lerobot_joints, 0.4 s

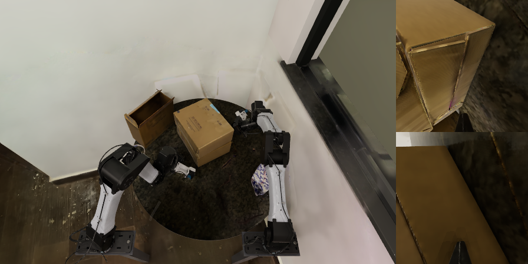R joints -1 165 136 -54 -53 17, 543 -187 69, 9 80 -59, -22 -56 -80, 0. L joints -35 127 46 44 -1 96, 388 41 79, 66 -45 -60, -43 43 -79, 0. Camera -116 -15 1114, 53 -2 -85, 0 -100 2
{"right_j1.pos": -1.4, "right_j2.pos": 165.2, "right_j3.pos": 136.0, "right_j4.pos": -53.8, "right_j5.pos": -53.2, "right_j6.pos": 17.4, "right_grip.pos": 0, "left_j1.pos": -35.0, "left_j2.pos": 126.9, "left_j3.pos": 46.3, "left_j4.pos": 43.5, "left_j5.pos": -0.6, "left_j6.pos": 95.9, "left_grip.pos": 0}

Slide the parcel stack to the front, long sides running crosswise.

{"right_j1.pos": -1.6, "right_j2.pos": 168.4, "right_j3.pos": 136.1, "right_j4.pos": -54.8, "right_j5.pos": -58.4, "right_j6.pos": 13.4, "right_grip.pos": 0, "left_j1.pos": -34.0, "left_j2.pos": 137.9, "left_j3.pos": 53.3, "left_j4.pos": 51.7, "left_j5.pos": 4.2, "left_j6.pos": 102.0, "left_grip.pos": 0}
